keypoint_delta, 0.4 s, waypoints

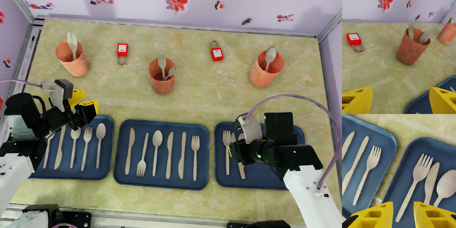R 205 769 180, -36 88 31, 89 22 39, 21. L -230 705 302, 66 34 67, 75 -32 -57, 57. Camera 879, 1 94 34, 100 -1 0

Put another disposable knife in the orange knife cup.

R498521503550523497566511481 L500499499505499495499502501
